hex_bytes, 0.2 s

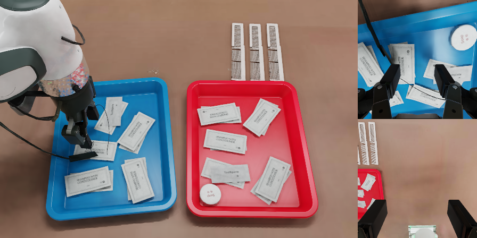R 472 260 553, 1 100 -3, 100 -1 -2, 82. L -204 654 363, 0 100 0, 8 0 100, 57. Camera 702, -1 86 51, 100 1 0

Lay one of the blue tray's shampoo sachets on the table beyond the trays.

8008008008008008000007F97B18358008008004F1
